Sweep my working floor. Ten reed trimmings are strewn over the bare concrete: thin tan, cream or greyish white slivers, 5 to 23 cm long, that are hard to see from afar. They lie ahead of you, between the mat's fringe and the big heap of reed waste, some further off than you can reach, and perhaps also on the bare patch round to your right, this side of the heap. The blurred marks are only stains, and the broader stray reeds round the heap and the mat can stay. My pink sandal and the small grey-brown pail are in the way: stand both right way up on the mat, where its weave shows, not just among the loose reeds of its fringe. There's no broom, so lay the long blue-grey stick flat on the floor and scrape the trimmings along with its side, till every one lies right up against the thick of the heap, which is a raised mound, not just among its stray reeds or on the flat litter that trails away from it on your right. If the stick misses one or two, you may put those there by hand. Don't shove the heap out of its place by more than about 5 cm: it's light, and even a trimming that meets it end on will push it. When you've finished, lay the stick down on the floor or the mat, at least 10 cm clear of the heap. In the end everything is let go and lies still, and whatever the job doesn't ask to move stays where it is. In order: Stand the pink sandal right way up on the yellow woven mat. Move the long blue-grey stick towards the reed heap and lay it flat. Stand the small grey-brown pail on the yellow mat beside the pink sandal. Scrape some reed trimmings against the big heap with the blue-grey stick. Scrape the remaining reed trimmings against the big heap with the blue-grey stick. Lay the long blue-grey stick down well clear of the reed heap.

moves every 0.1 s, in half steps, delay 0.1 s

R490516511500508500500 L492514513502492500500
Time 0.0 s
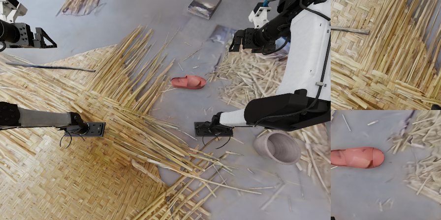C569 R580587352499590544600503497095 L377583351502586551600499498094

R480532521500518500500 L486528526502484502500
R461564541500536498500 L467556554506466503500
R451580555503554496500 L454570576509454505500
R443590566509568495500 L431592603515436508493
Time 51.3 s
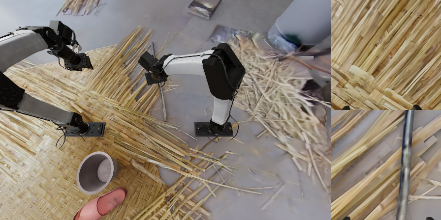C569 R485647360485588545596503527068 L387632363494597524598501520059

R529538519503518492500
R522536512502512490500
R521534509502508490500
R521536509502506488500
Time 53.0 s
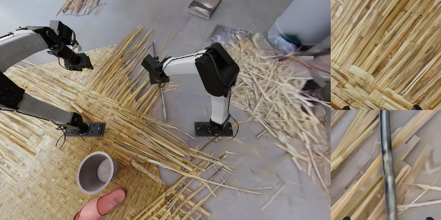C569 R490655365493587548599500515068 L387632363494597524598501520059

R492566537
R485552532500494502500
R478534525501492504500
R474522524501492506500
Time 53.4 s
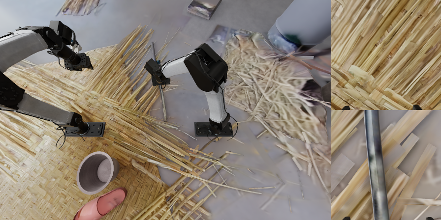C569 R492667370497588547599497513068 L387632363494597524598501520059

R472516526503492509500
R471514528503492509500
R472516526501492508500
R472516524501492506500
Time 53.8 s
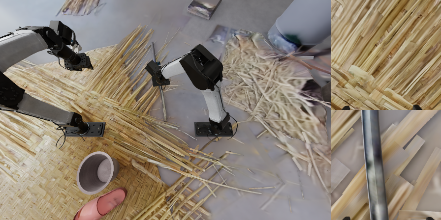C569 R492672372496588547599497514068 L387632363494597524598501520059

R472516524501494506500
R474518524501494506500
R476516525501494506500
R476516523499494506500
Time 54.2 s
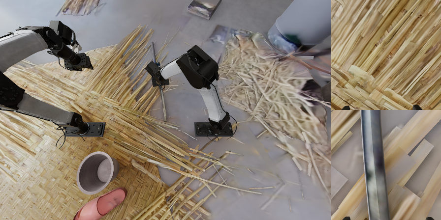C569 R491677375496588547599497514068 L387632363494597524598501520059

R477508517499494506500
R476498512501494506500
R479494507501492506500
R479492507499492506500
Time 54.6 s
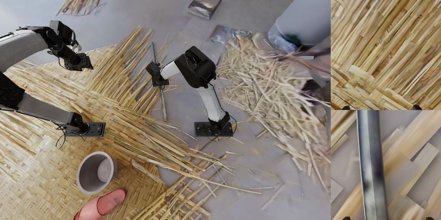C569 R491679377496588548599497513068 L387632363494597524598501520059

R481492505499494506500
R481494503499494504500
R485494504499494504500
R490496502
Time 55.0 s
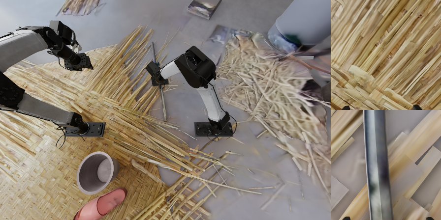C569 R489679377494588548599499515068 L387632363494597524598501520059

R494500501
hold
hold
hold
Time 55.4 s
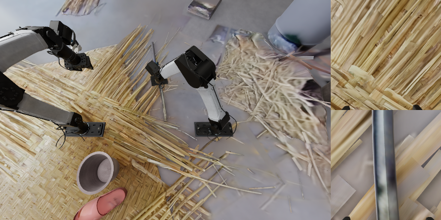C569 R488678377492588547599500517068 L387632363494597524598501520059

hold
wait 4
R500500500500502500460
R500500500500502500460
R500500500500502500460
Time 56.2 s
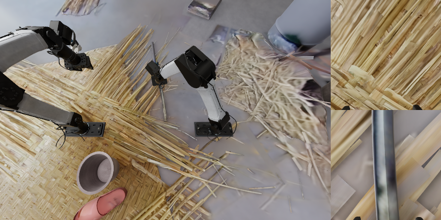C569 R488678378492588547599500517040 L387632363494597524598501520059

R502500498500502498470
R502500498500500498471
R502500498500500498471
hold
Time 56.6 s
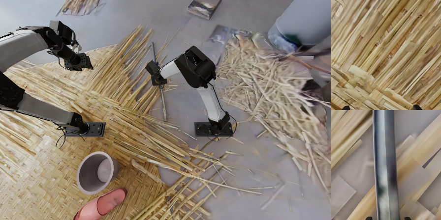C569 R488678378492588547599500517030 L387632363494597524598501520059

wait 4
R502500500500500500515
R502500500500502500515
R502500500500500500514
hold
hold
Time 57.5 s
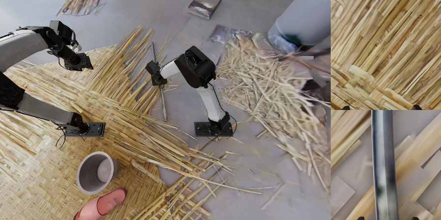C569 R488678378492588547599499517043 L387632363494597524598501520059

hold
R500502498
R500506498
R500508498
R500512498
R500512498
R500512498
R500510498
R500508498
R500508498
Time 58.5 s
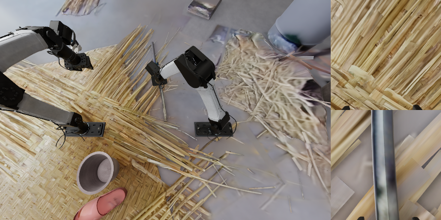C569 R488679378492588547599499517043 L387632363494597524598501520059

R500508498
R500508498
R501506496
R503504496
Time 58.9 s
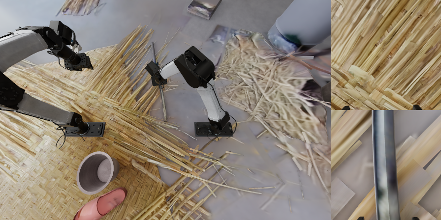C569 R488679378492588548599500517043 L387632363494597524598501520059

R503504496
hold
hold
hold
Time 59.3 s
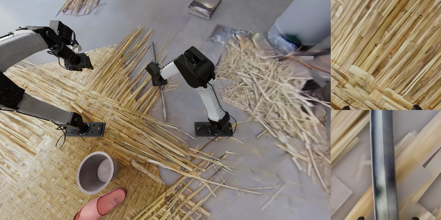C569 R488680378492588547599499517043 L387632363494597524598501520059

R498498500500500500460
R498498500500500500460
R500498500500502500468
R500498500500500498468
